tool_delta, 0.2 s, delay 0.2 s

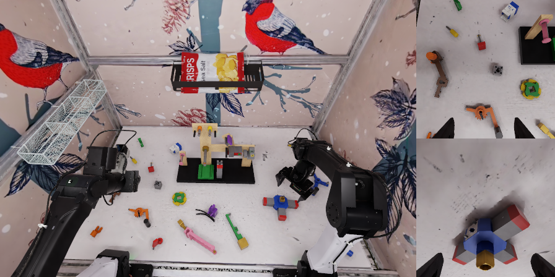R 313 732 402, -11 99 -9, 62 0 -79, 89. L -287 589 378, 3 80 60, 100 -1 -3, 59. Camera 802, -1 72 70, 100 2 0

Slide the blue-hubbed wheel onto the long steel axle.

R477493507501489499501 L500500500500500500499
